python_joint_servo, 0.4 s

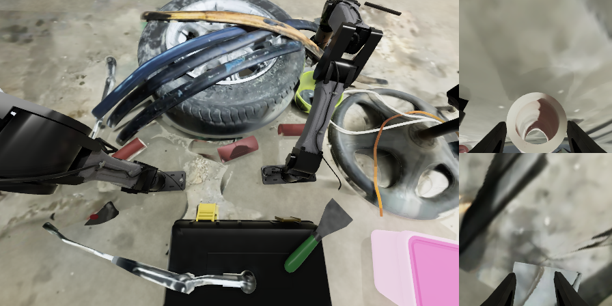R joints -18 151 139 -61 9 36, 534 -444 29, 21 -23 -95, -82 -57 -5, 43. L joints 72 81 39 -57 18 -56, 95 376 35, 23 -26 -94, 77 64 1, 67. Camera -77 6 568, 30 -6 -95, -7 -100 4
right.servo_j([-0.314, 2.629, 2.424, -1.068, 0.156, 0.621])
right.gripper.move(0.043)
left.servo_j([1.253, 1.415, 0.678, -1.003, 0.322, -0.979])
left.gripper.move(0.067)

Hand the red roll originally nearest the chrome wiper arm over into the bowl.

right.servo_j([-0.318, 2.627, 2.343, -1.039, 0.190, 0.637])
right.gripper.move(0.030)
left.servo_j([1.256, 1.442, 0.669, -0.970, 0.320, -0.969])
left.gripper.move(0.068)
